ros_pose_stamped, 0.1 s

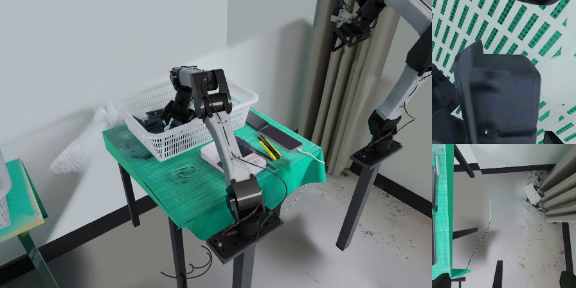R 267 -357 312, 47 -1 -88, -3 -100 0, 92. L 541 221 32, 29 16 -94, -76 -57 -32, 60. Camera -399 695 692, 66 -47 -58, -58 -81 0
right_pose: {position: {x: 0.2671, y: -0.3572, z: 0.3116}, orientation: {x: 0.970, y: -0.015, z: 0.242, w: 0.002}}
right_gripper: {position: 0.0922}
left_pose: {position: {x: 0.5407, y: 0.2210, z: 0.0323}, orientation: {x: -0.881, y: 0.444, z: -0.093, w: 0.137}}
left_gripper: {position: 0.0602}

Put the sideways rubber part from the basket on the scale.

right_pose: {position: {x: 0.2672, y: -0.3571, z: 0.3116}, orientation: {x: 0.970, y: -0.016, z: 0.243, w: 0.001}}
left_pose: {position: {x: 0.5428, y: 0.2194, z: 0.0350}, orientation: {x: -0.881, y: 0.443, z: -0.097, w: 0.138}}
left_gripper: {position: 0.0601}
